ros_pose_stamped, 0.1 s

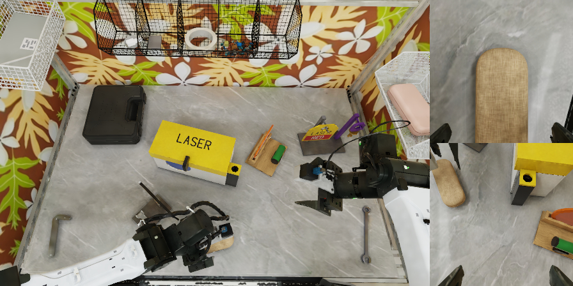R 259 -226 216, 18 66 -73, 98 -18 7, 78. L 147 13 68, 13 -44 -89, -96 -27 -1, 89. Camera 66 -2 834, 46 -1 -89, 1 -100 1
right_pose: {position: {x: 0.2593, y: -0.2261, z: 0.2159}, orientation: {x: -0.707, y: -0.605, z: -0.303, w: 0.206}}
right_gripper: {position: 0.0778}
left_pose: {position: {x: 0.1472, y: 0.0134, z: 0.0677}, orientation: {x: 0.774, y: -0.587, z: 0.192, w: 0.139}}
left_gripper: {position: 0.0895}

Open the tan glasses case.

right_pose: {position: {x: 0.2407, y: -0.2089, z: 0.2104}, orientation: {x: -0.680, y: -0.619, z: -0.299, w: 0.257}}
right_gripper: {position: 0.0768}
left_pose: {position: {x: 0.1474, y: 0.0133, z: 0.0679}, orientation: {x: 0.775, y: -0.586, z: 0.191, w: 0.139}}
left_gripper: {position: 0.0890}
